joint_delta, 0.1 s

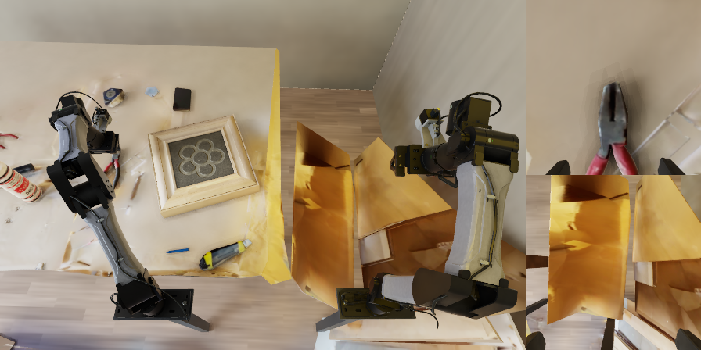R joints -14 77 99 -85 -6 -11, 275 -356 313, 44 2 -90, -2 -100 -3, 92. L joints 27 143 133 -65 7 25, 492 538 65, 26 0 -96, 1 -100 0, 61. Camera -121 16 936, 51 -1 -86, -1 -100 1

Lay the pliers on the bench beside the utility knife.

L500498491503499500499
